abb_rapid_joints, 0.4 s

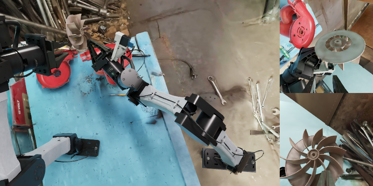R joints 60 134 94 62 12 53, 350 230 293, 62 69 36, 60 -14 -79, 4. L joints 5 74 101 -78 26 -86, 285 274 372, 60 -39 -70, 76 1 64, 26. Camera 46 12 881, 24 6 -97, 8 -100 -4
T_ROB_R: MoveAbsJ [60.4,134.5,93.7,62.2,11.6,52.7], vmax, fine, tool0;
T_ROB_R: g_MoveTo 3.6;
T_ROB_L: MoveAbsJ [5.4,74.2,100.9,-78.3,26.3,-85.9], vmax, fine, tool0;
T_ROB_L: g_MoveTo 26.5;

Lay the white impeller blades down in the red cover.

T_ROB_R: MoveAbsJ [61.6,137.4,99.3,64.4,16.6,53.3], vmax, fine, tool0;
T_ROB_R: g_MoveTo 0.0;
T_ROB_L: MoveAbsJ [2.0,72.4,103.8,-75.8,24.5,-93.4], vmax, fine, tool0;
T_ROB_L: g_MoveTo 25.5;
